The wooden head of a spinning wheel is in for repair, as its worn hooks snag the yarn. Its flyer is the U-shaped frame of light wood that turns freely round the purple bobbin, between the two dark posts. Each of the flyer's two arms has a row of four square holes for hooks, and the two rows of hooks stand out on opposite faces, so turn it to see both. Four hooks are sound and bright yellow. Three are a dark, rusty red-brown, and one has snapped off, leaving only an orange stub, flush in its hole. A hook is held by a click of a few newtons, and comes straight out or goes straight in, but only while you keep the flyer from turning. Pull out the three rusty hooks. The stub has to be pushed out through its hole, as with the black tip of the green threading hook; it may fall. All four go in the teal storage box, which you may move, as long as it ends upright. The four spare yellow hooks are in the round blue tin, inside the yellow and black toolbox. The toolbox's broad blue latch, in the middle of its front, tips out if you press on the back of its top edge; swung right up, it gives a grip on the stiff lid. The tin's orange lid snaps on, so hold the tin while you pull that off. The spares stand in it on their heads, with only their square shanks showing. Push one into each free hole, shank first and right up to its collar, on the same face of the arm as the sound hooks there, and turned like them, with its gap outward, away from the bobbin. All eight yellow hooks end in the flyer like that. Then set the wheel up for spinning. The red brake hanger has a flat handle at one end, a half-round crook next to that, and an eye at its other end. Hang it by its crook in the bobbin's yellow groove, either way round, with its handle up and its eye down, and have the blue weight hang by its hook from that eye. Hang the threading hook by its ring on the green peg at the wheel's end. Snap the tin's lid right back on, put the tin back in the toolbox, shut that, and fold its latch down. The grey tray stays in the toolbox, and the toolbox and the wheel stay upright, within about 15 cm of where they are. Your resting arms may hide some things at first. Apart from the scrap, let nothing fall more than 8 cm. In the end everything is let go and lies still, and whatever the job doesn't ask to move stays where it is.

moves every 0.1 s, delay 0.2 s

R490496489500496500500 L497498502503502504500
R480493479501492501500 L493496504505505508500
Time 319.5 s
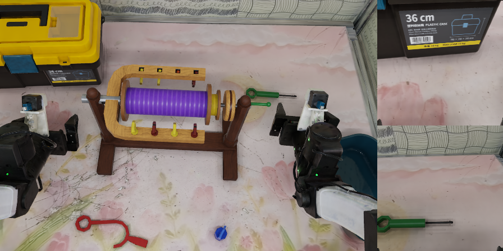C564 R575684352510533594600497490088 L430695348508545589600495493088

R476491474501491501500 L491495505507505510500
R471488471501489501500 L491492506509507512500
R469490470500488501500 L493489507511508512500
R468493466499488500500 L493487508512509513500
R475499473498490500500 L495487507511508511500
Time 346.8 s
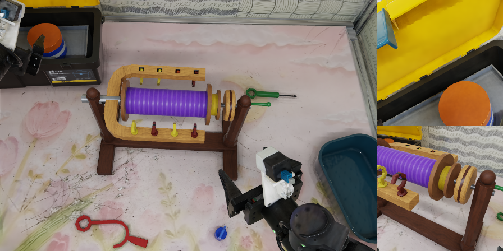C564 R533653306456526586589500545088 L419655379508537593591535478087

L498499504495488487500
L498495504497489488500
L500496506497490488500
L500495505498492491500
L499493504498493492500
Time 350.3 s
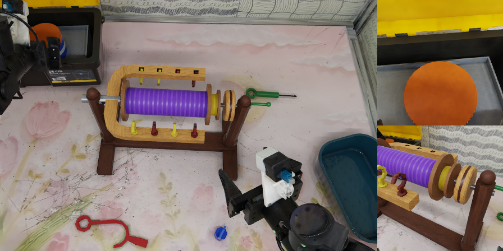C564 R533653306456526586589500545088 L422669384501554584600500499087

L500516517
L500515515
L500514516
L500514512
L500514511
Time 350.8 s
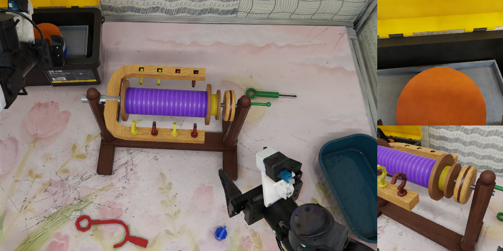C564 R533653306456526586589500545088 L422673388501554584600500499087

L499515511
L499516513
L500517513
L501516510
L500513507
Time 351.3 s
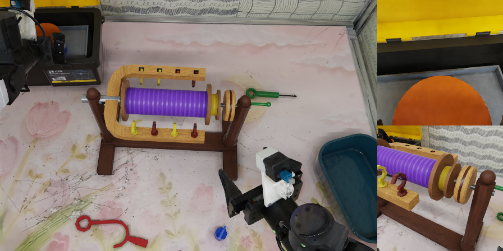C564 R533653306456526586589500545088 L422674391501554584600500499087

L500512506
L500511506
L500511506
L499512505
L500511504
L500507502
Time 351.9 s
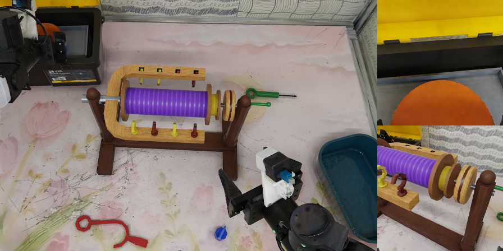C564 R533653306456526586589500545088 L422675393501554584600500499087

L500502501
hold
hold
hold
hold
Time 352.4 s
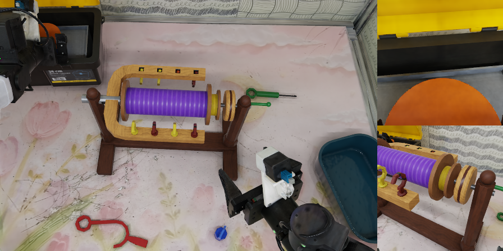C564 R533653306456526586589500545088 L422678394501555584600500499087

hold
R491509502500494500500 L500500500500500500460
R482517504500487500500 L500500500501500500460
R471528505499480499500 L500500500500500500460
R463533504499474498500 L500500499500500500460
R468521499501477500500 L500500499500500500460
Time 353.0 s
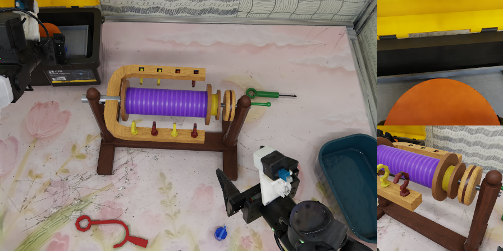C564 R531655308453526584587501549088 L422678394501555584600500499078

R466516497503475502500 L500489499
R464514497504473503500 L500478499
R463519498504471503500 L500463498
R462526496502470502500 L500449497
R465521492504470503500 L500447483
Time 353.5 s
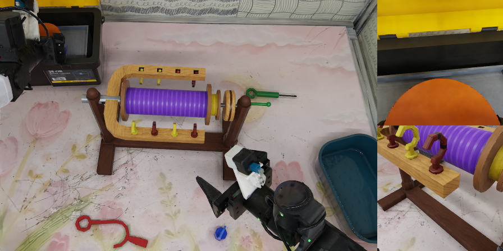C564 R520668310434531568572500569088 L421677394501556583600500499078

R469513490506471505500 L501448468504500500490
R475503491507475506500 L501454464505500499490
R480504489506477505500 L503467458504500499490
R483506488506479504500 L506481456502501499490
R484509489505479504500 L508491451
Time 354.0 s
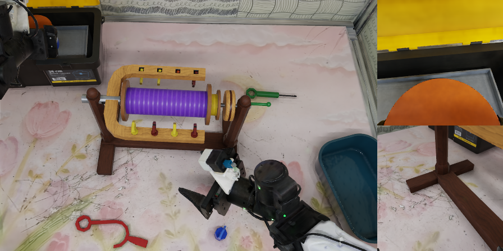C564 R510681310417534545548503587088 L421664387501555584600501498078

R488506490504483503500 L508489462501502499490
R489506490504483503500 L512488463502505499490
R488505490504483503500 L515491463503507499490
R488510490503481503500 L520498456503510499490
R491508491503484502500 L519495465503509499490
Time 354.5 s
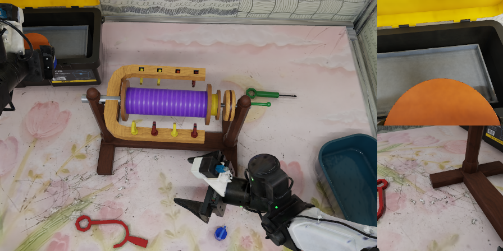C564 R506687307410533527530503595088 L423663372502556583600501497078

R492507490503484502500 L521493468505511499490
R491508489503483502500 L522493467505511498490
R491514489502482502500 L524498459505513498490
R494514489501485501500 L521495468505511498490
R495513488501485502500 L522494469505512498490
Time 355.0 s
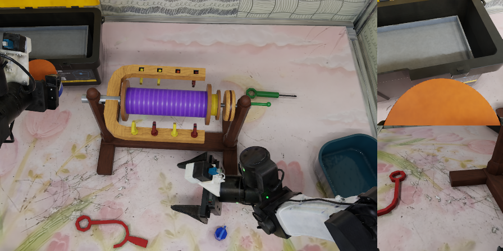C564 R502692305406532511512502599088 L428667357509558581599501488078

R494511488501484502500 L523495467505512498490
R494515488500483501500 L525500459504513498490
R496513488499486501500 L521498466504512498490
R500510488498490500500 L521500467503512498490
R502507489497493500500 L522504464501512498490
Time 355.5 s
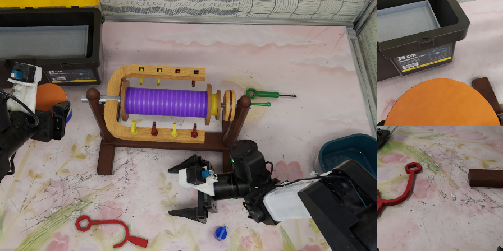C564 R499697303405531496496499600088 L435668343519556581597501476078

R503505491496495500500 L526509457500514498490
R502505493496496499500 L522507464500512498490
R503506493495497499500 L524508466500512499490
R503506493495498499500 L527511466500513499490
R503505494496498499500 L531514461500515499490
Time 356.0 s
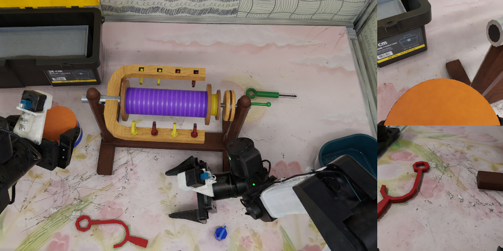C564 R499698302405530492490497599088 L442670331529554579594501465078

R502504495497499499500 L523511468499511499490
R501503496 L525510472500511499490
R501502498 L529512474500512499490
L534516471499513499490
L525511479500509498490
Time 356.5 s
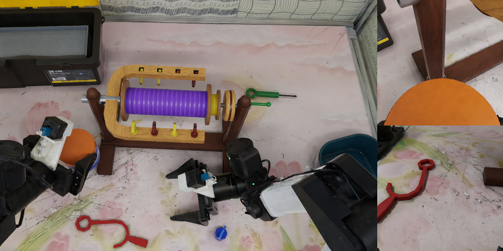C564 R499699301405531489489501599088 L453674319542554573586501449078

L526506484502508497490
L530505486503508496490
L538506484503511496490
L530505488502509496490
L526503491503507496490
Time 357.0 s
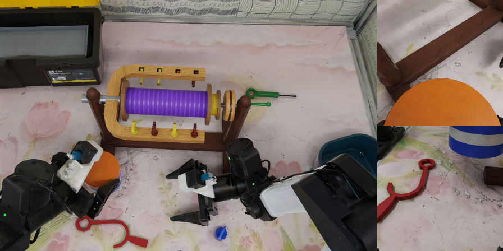C564 R499699301406531489488501599088 L466681310553557563576501435078

L527501491504507495490
L533503488503509495490
L534505487502510495490
L528506490502507495490
L523507493503505494490
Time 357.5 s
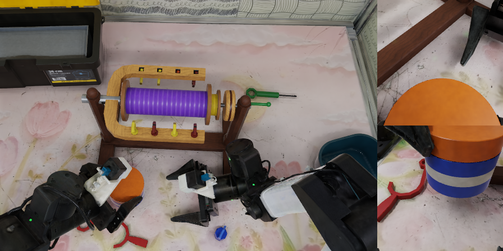C564 R499699300406531489488501599088 L478686304561558553565501424078

L517506496503503494490
L514503497503503494490
L513499498503502493490
L513498498503503493490
L509500498503502494490
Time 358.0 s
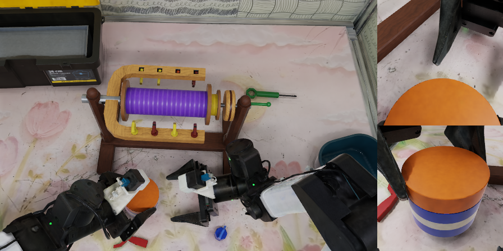C564 R499699300406531489488501599088 L485693301565559548559501419078

L506500498502501495490
L504500498502501495490
L504500498502501495490
L503501498501501496490
L503501498501500496490
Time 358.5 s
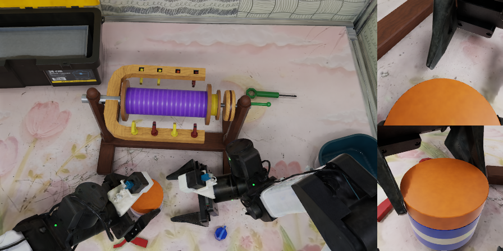C564 R499699300406531489488501599088 L487695301567557548558501419078

L503501498501500496490
L502502498501500496490
L502502498501501496490
L502501498501501496490
L502502498501501496490
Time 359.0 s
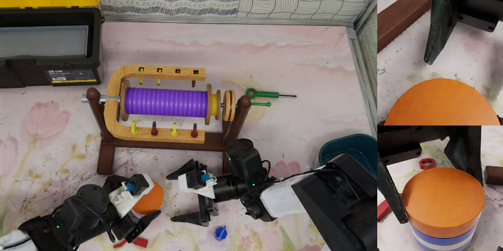C564 R499699300406531489488501599088 L487698301567557548558501419078

L500504497501500497490
L500504497
L499504496
L498504495
L498504494
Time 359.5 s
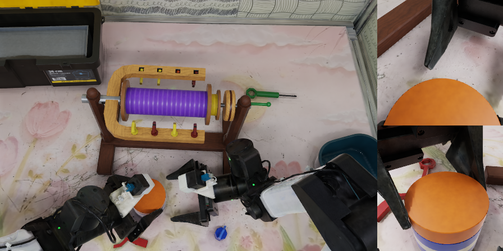C564 R499699300406531489488501599088 L488698302568553550558501419078

L497504494
L497504494
L498504494
L498505495
L498504495
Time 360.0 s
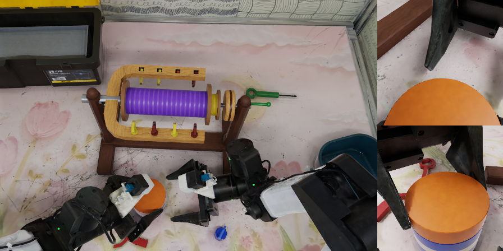C564 R499699300406531489488501599088 L488698302569552550558501419078

L498505496
L498505497
L498505498
L498504498
L498504498
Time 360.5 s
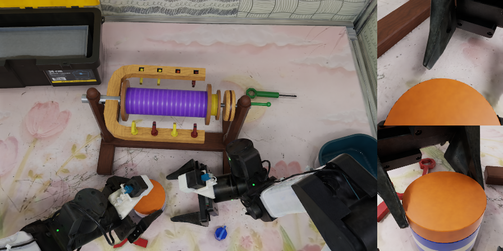C564 R499699300406531489488501599088 L488698301569552550558501419078

L498504498
L498504498
L499504498
L499504498
L499504498
L499504498
L499504498
L499504499
L499504499
L499504498
L499504499
R493505501 L499504499
R486511502 L499504499
R481513503 L499503499
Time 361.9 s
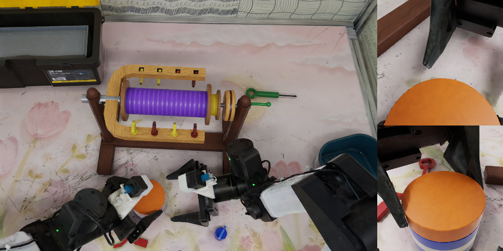C564 R499699301406531489489501599088 L488698301569552550558501419078

R476508504 L499503499
R480499507503500503500 L499503499
R481496507503501503500 L499503499
R483496505502501502500 L499503499
R482497503 L499503499
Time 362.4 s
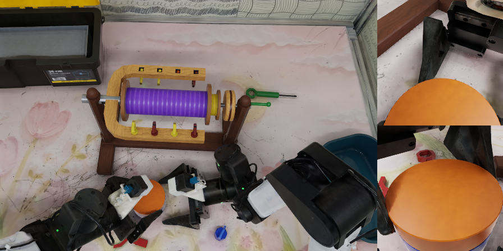C564 R494705300406532488488503599088 L488698301569552550558501419078

R486497503 L499502499
R488498504 L499503499
R488498503 L499502499
R486498502 L499502499
R486498502 L499502499
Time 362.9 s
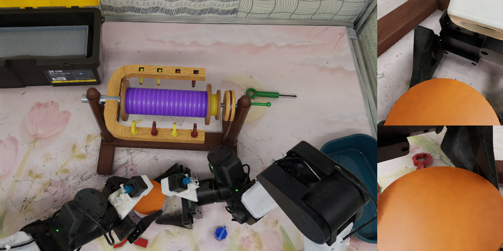C564 R491706300406532489489503599088 L488698301569552550558501419078

R487498502 L499502499
R490498503 L500502499
R492497503 L500502499
R493496503 L500502499
R494496502 L499502499
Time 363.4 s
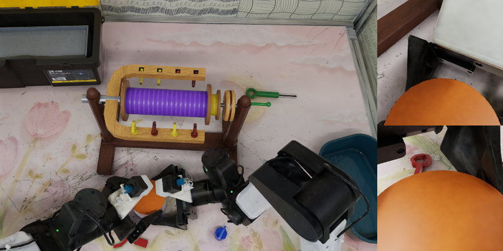C564 R488707300406532489489503599088 L488698301569552550558501419078

R494496502 L500502499
R494496502 L500502499
R495497501 L500502499
R497498501
L500502499
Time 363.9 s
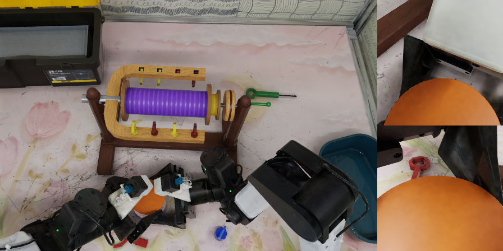C564 R487706301406531489489502599088 L488698301569552550558501419078

L500502499
L499502499
L499502499
L500502499
R500501499500500500460 L500502499
R500500499500500500460 L500502499
R500500501500501500460 L500502498
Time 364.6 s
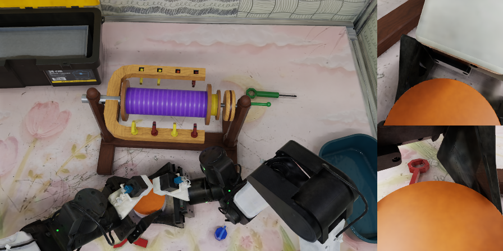C564 R486706301406531489489502599083 L488698301569552550559501419078

R500500501501501500460 L500502498
R500500501500501500460 L500502498
L500502498
L500502499
L500502498
L500502498
L500497499
L500493499
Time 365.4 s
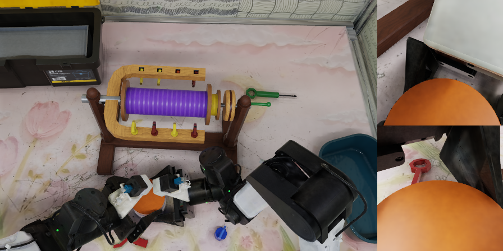C564 R486706300406531488488502599078 L488698301569552550559500419078

L500489498
L501485499
R502500503 L499480499
R503501503 L498475499
R504503503503500499490 L487475491503501499490
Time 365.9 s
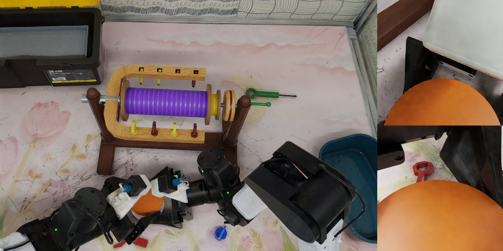C564 R485705299405530487488504599078 L487698300568555549559499419078

R507506503503500498490 L478477484503502498490
R511510504503501497490 L469476487503503497490
R517517506500503494490 L463480492502504497490
R520523512496508491490 L463489499
R517518511495507493490 L462498508500501503490
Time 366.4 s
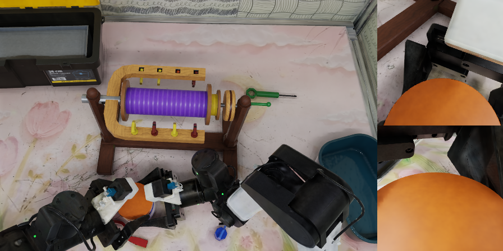C564 R481701297404524483481496598078 L480689297570552549558499419078

R505508498498500497490 L471488515503504500490
R502507493497498497490 L471477525508504496490
R502507493497499497490 L485467523513506494490
R502507494496499497490 L488464527516508493490
R502506495497499498490 L485466532518509494490
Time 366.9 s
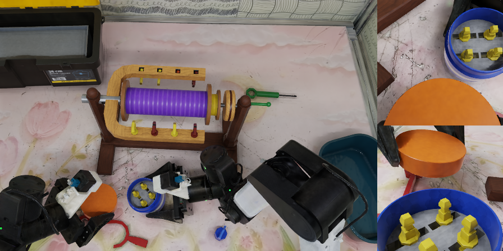C564 R486704302405529491490498599077 L461696298563564545564491424078

R502506495497499498490 L475471540519506495490
R502506495497499498490 L482470535520506497490
R502506495497499498490 L483473535522508498490
R502506495497499498490 L478477538523507499490
R502506495497499498490 L471482542522505500490
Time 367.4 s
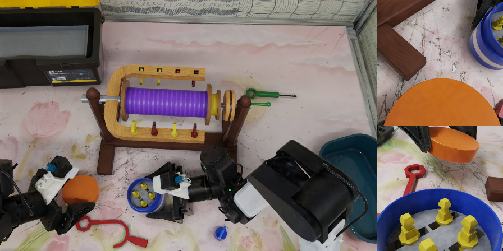C564 R486704302405529491490497599077 L451697303567562541562483423078

R502506495497499498490 L475484538522505502490
R502506495497500498490 L481483535523506503490
R502505496497500498490 L483483534523505503490
R502505496497500498490 L483487533521503504490
R501504497497500498490 L483487532520502504490
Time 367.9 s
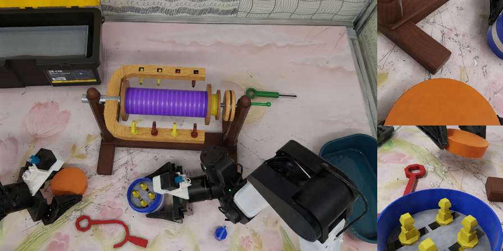C564 R486704302405529491490497599077 L444700308571558540559482421078

R501504497497500498490 L484485533520502505490
R501504497497500498490 L484484533520502505490
R501505496497500498490 L484485532520502505490
R501505496497499498490 L485486530519501505490
R501505496497500498490 L485486530518501505490
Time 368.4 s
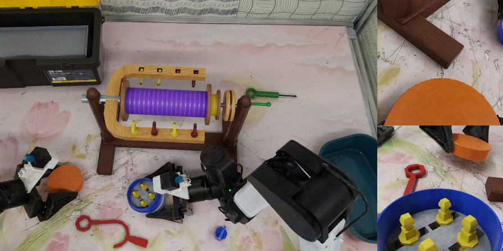C564 R486704302405529491490497599077 L441702311572557540558483420078

R501505496497500498490 L485485530518501505490
R502505496497500498490 L487484529517500505490
R501504497497500498490 L489483527517500505490
R501504497497500498490 L490483525517500505490
R501505497497500498490 L490483525516500505490
